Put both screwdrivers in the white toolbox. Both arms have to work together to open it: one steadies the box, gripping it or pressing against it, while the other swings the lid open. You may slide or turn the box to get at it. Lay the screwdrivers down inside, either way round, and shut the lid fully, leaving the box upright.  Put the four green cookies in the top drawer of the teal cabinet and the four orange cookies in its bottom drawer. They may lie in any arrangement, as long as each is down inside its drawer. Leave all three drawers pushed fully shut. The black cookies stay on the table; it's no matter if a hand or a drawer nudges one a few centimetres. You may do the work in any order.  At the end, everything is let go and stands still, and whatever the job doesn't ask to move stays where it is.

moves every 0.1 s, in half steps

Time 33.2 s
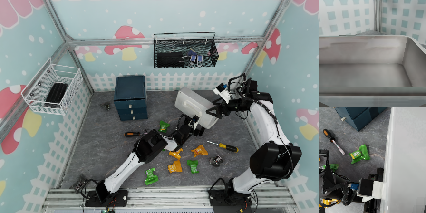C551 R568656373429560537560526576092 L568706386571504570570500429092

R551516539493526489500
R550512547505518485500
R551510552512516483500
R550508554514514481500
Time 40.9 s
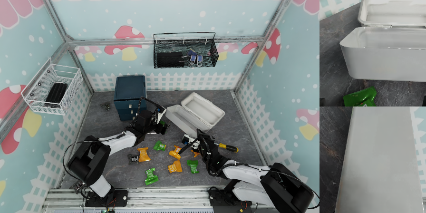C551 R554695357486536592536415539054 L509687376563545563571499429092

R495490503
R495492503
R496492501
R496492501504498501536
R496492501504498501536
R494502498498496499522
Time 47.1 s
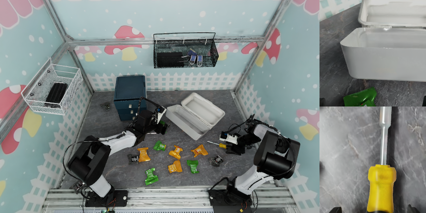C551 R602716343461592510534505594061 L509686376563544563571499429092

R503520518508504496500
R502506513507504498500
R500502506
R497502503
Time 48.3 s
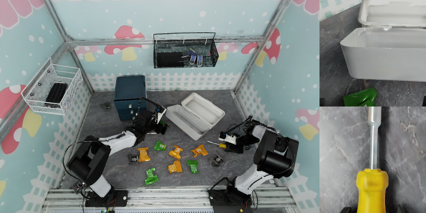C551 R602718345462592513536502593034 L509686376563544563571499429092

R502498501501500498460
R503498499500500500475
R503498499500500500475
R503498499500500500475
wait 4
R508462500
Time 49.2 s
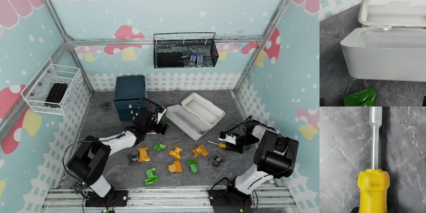C551 R602718345462592512535502594025 L509686376563544563571499429092

R515428500
R524398522503498499490
R530388539505500497490
R530394564503498499490
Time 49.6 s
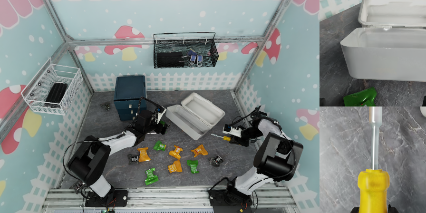C551 R606702351464592518535496593025 L509686376563544563571499429092

R530400579499500502490
R516414603497504501490
R501430616497510503490
R462458628499524502490
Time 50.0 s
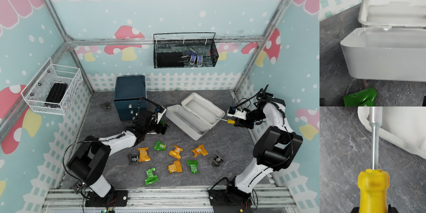C551 R610685370467591524536489593025 L509686376563544563571499429092

R440476638502536501490
R416506641503552497490
R410522654509562492490
R418534653514566490490
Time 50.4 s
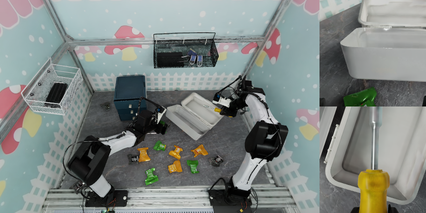C551 R592684388472592529549488586025 L509686376563544563571499429092

R430534654518566489490
R460546632518558489490
R482558612520550490490
R504574579517536493490
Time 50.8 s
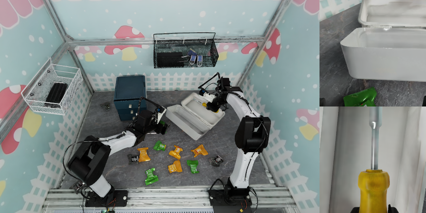C551 R581692402483592536565483574025 L509686376563544563571499429092

R516586557514526494490
R516596543512516495490
R513598540512512495490
R512592542514508496490
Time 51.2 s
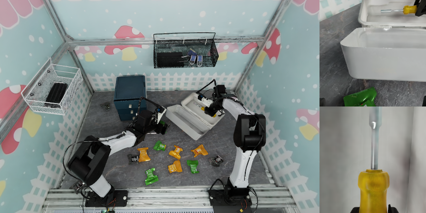C551 R582706403486592537570483569025 L509686376563544563571499429092

R511586543514506496490
R510558543514506496490
R509532538514506496490
R508512536514506496490
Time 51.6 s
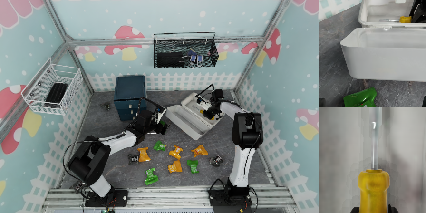C551 R582714404487592538570482569025 L509686376563544563571499429092

R509508532512506495490
R510510528510504495490
R509510524509504497490
R508510521508504496490
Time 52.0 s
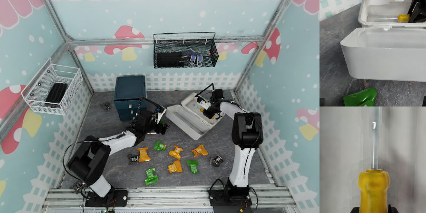C551 R583714406488590541571479567025 L509686376563544563571499429092

R504512514
R504508508
R503504503
hold
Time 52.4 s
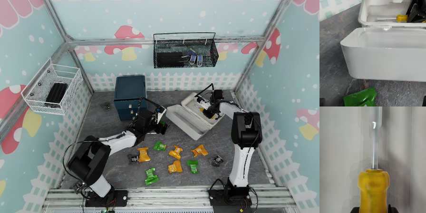C551 R583715408490590543572477566025 L509686376563544563571499429092

hold
hold
hold
R499500497499500502522 L466498483493490502500
R499500497499500502522 L432496468486480504500
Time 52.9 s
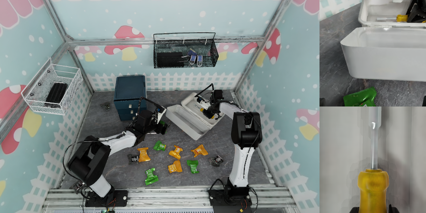C551 R583715408490590543572476566036 L508686375563545563572498430092

R499464497499500502519 L383494440474466509500
R497428497 L346492424467454511500
R497380497 L324500413458448514500
R496334501 L318520407451444516500
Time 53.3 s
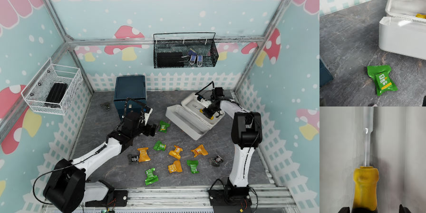C551 R583709409490590542572478566046 L487677367548551571585494447092

R477328486503494503500 L316540400442442517500
R460344467501490504500 L314552391437442520500
R423380438493482508500 L317554384435442519500
R389406421488474511500 L320540380438444518500
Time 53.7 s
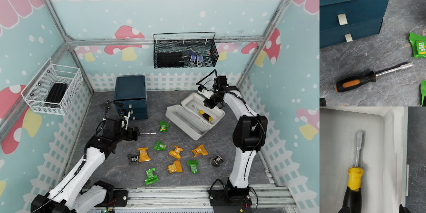C551 R578688408487589544569476568046 L459679355523569569597490478092

R361412410487468515500 L327524383443446516500
R351402407491464516500 L334516383445450514500
R351390407494464519500 L356518385448458511500
R353386408496466520500 L377518390451468510500
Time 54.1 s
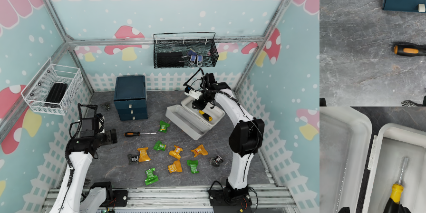C551 R554678396474590536556484581046 L430678343496583556599495514092

R350402409494466519500 L412516405458480506500
R347420408491464520500 L437512421465490504500
R344454411490464520500 L473512445475500500500
R342484417490464520500 L497512461482506498500
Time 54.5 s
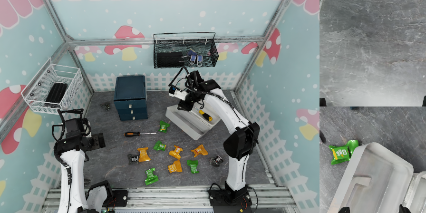C551 R528667384460587529539488591046 L418678334488589543596500526092

R341526431488466517500 L512510474489510496500
R341552446488466517500 L513506479492508498500
R344576463490468518500 L512504483493506496500
R348590471490468518500 L511504485495506496500
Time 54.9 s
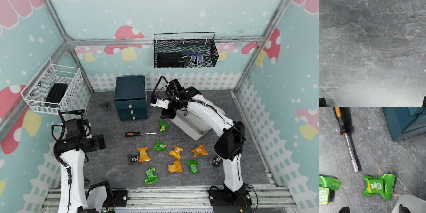C551 R503676375451586516522495597046 L418679333489591541597500524092

R349592473492468518500 L509502486495504496500
R347588475493468521500 L507502492
R348576475495468522500 L504500495
R352560478499470525500
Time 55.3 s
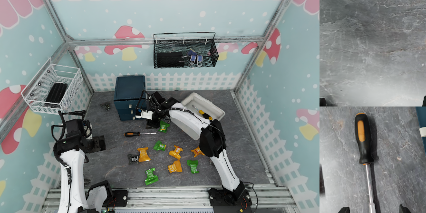C551 R480695370445584503507501600046 L419680331492592539598499522092

R376538482499474523500
R400528483500478519500
R438506489500484515500
R469494492499490510500
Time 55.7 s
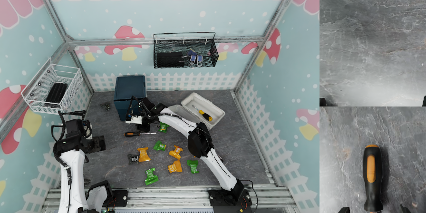C551 R466702369440580497498502600046 L420679331492592539598499522092

R487486494500494508500
R491486495500494506500
R493486496500494506500
R493488496498496506500
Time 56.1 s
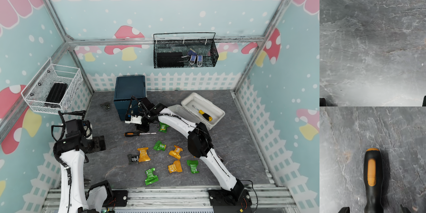C551 R465701368439579497497502600046 L420679331492592539598499522092

R495488496499496504500
R495490496
R499494497
R503506497
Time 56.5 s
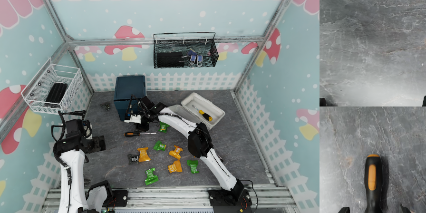C551 R464699368437577496496501600046 L420679331492592539598499522092

R505508497
R503508499
R503508499
R500506500
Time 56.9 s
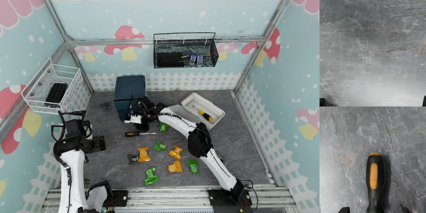C551 R465699368437578495495502600046 L420679331492592539598499522092

R500504500
hold
hold
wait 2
R490528505508494500508
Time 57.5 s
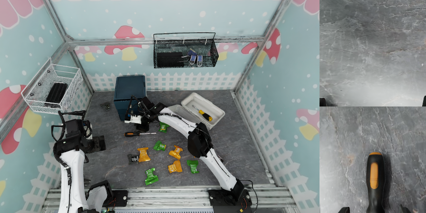C551 R465700368438578495495502600047 L419679331492591539598499522092

R479554508516488501508
R470576509520486502505
R467588506519486500500
R469580505516492501500
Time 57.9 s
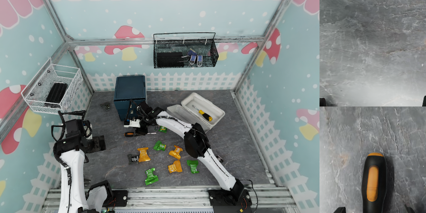C551 R462709368438578495489497599053 L419679331492591540598499522092

R470564507514496502500
R480534510511498504500
R486514512510500503500
R493502510508500502500
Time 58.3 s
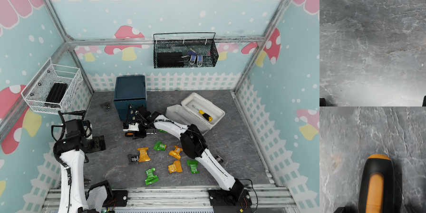C551 R459718368438578496487495599053 L419679331492591540598499522092

R493496508508502502500
R493496508506502502500
R496496507506502500500
R499498504
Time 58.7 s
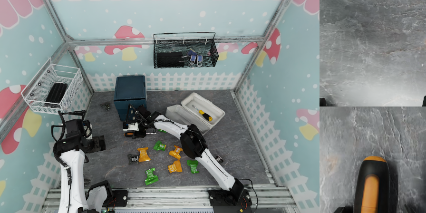C551 R458717369437578498487493599053 L419679331492591540598499522092

hold
hold
hold
hold
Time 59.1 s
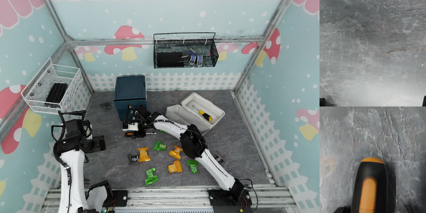C551 R458717369437578499488491599053 L419679331492591540598499522092

hold
hold
hold
R500496500
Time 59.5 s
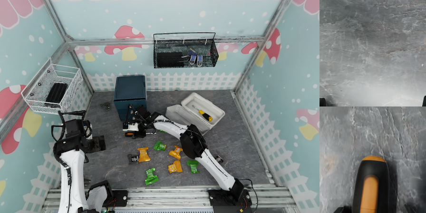C551 R458718369438578499488492599053 L419679331492591540598499522092

R500494500
R500494500
R500494500499500502460
R500494500499500502460
R500496500499500502465
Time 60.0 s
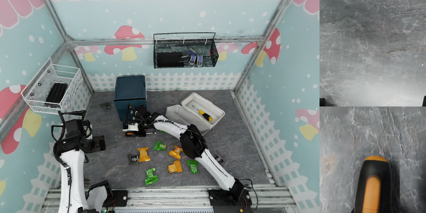C551 R458718369438578499488492599025 L419679331492591540598499522092

R500494500499500502476
R500494500499500502476
R500494500500500500476
R500494500
R500494500
R500494500
R500496500
R513464500
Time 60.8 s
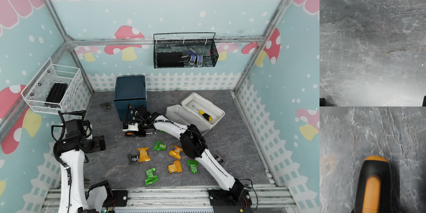C551 R458718369438578499488492599025 L419679332492591540598499522093

R525432500
R556390501496508501490
R579354502493514502490
R606336508489526503490
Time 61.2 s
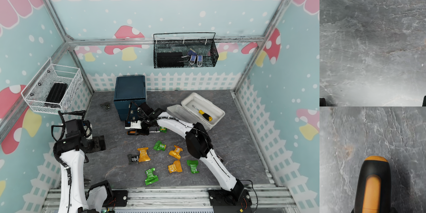C551 R466705367440580498490495599025 L419679332492591540598499522093

R619340514487534502490
R628362507479540500490
R630382501474540496490
R637404505472542495490
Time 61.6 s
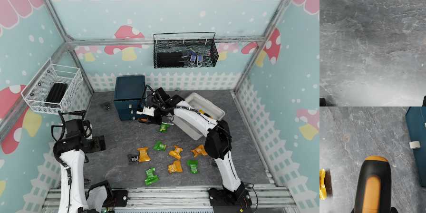C551 R486681371439579506510500599025 L419679332492591540598499522093

R645416512470544495490
R652440529473544500490
R654460544474544502490
R640488555480540504490
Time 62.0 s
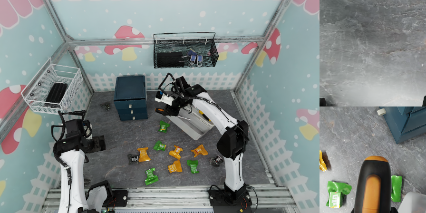C551 R511670378442581512534510594025 L419679332492591540598499522093

R624508560483536507490
R610528564487530508490
R606534571490528512490
R608538589496530513490
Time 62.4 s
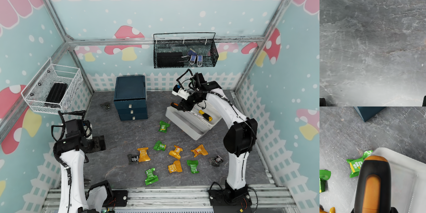C551 R532673389444580519551517584025 L419679332492591540598499522093

R613550601496530513490
R614566609496532513490
R616576612493532515490
R601566605498528514490
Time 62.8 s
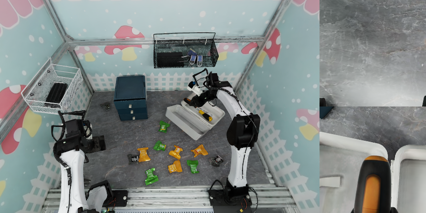C551 R553683404445579526566522572025 L419679332492591540598499522093

R589554597502524513490
R559560573503516511490
R534572553503510511490
R513586531501506509490
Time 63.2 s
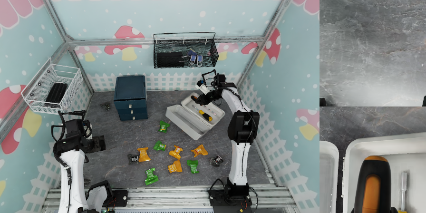C551 R564691413445577532572523566025 L419679332492591540598499522093

R502596520500502506490
R497602516500500506490
R498598520503500505490
R497596518503500505490
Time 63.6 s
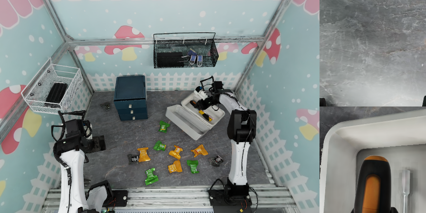C551 R564704413445577531572525565025 L419679332492591540598499522093

R497594518503500505490
R497570516503500505490
R498546514503500505490
R496526511503500505490
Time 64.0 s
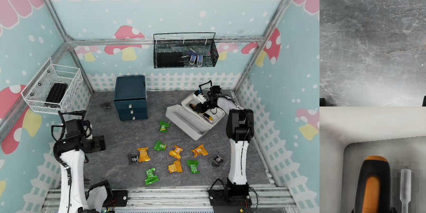C551 R565712414445577532572524565025 L419679332492591540598499522093

R497518510
R496520505
R497522503
R497522501
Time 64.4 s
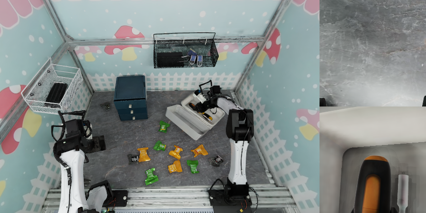C551 R564713416444576533571524566025 L419679332492591540598499522093

R501520498
R501512498
hold
R501496503
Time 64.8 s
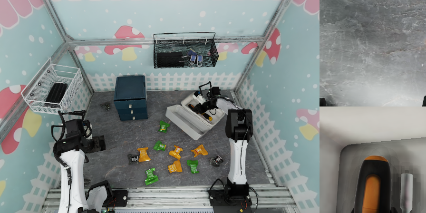C551 R564715415443576532571526565025 L419679332492591540598499522093

R504498501
R504498501
hold
hold
hold
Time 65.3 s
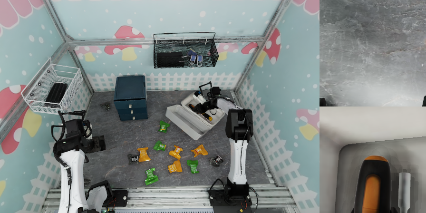C551 R564715415443576532571526565025 L419679332492591540598499522093

hold
R498498499500500500522 L515492517506502502460
R500498500500500500522 L530484537511504504460
R500460500500500500520 L557472566522506505473
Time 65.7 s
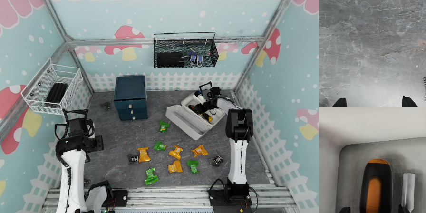C551 R564715415443576532571526565044 L422679333493591541598499520053

R500422500 L567460588530502505494
R501376498 L576452610538500506500
R502340494503500497500 L581446624544496506500
R508346467511496493500 L584440633549494505500
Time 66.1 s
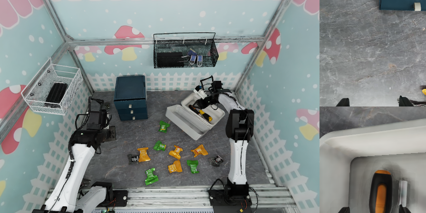C551 R564702417443575533571525566045 L439674349495583556600500509048

R516360442518492489500 L586434640551492505500
R527392408529484482500 L581432637551492505500
R537420394539480475500 L578432632551494504500
R547434383554474467500 L562438610545494504500
